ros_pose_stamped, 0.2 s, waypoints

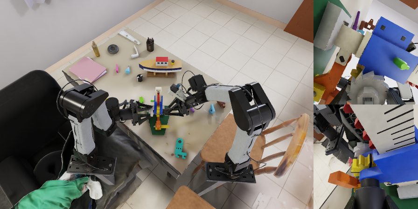R 251 -30 91, -24 88 -41, 89 3 -46, 36. L 245 61 90, 25 -96 -11, 46 2 89, 49. Camera -189 0 857, 53 3 -85, 5 -100 -1
right_pose: {position: {x: 0.2515, y: -0.0300, z: 0.0909}, orientation: {x: -0.666, y: -0.512, z: -0.206, w: 0.502}}
right_gripper: {position: 0.0357}
left_pose: {position: {x: 0.2445, y: 0.0605, z: 0.0899}, orientation: {x: 0.696, y: 0.263, z: -0.071, w: 0.664}}
left_gripper: {position: 0.0495}

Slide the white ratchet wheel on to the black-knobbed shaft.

right_pose: {position: {x: 0.2515, y: -0.0300, z: 0.0908}, orientation: {x: -0.666, y: -0.512, z: -0.206, w: 0.501}}
right_gripper: {position: 0.0000}
left_pose: {position: {x: 0.2433, y: 0.0535, z: 0.0900}, orientation: {x: 0.696, y: 0.260, z: -0.075, w: 0.665}}
left_gripper: {position: 0.0465}
